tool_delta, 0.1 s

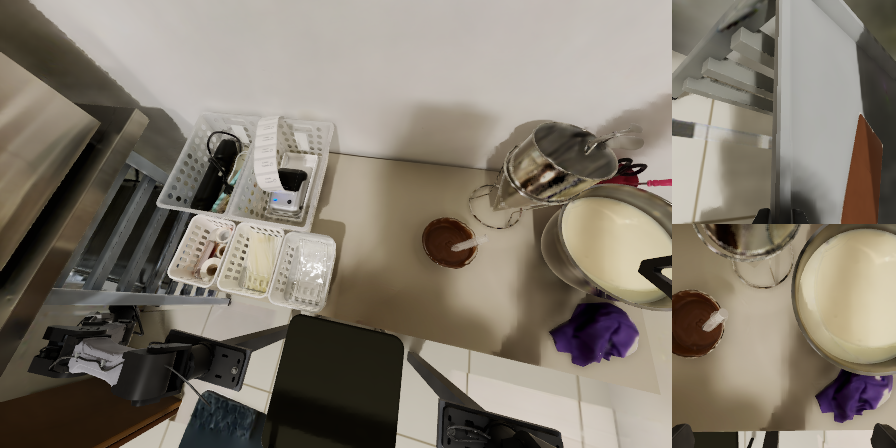R 349 262 25, 9 90 43, 98 0 -22, 92. L -922 867 26, -58 52 63, 14 -70 70, 11. Camera 566, -9 94 34, 100 10 0

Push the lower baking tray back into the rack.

R500500500 L495513508500500502493
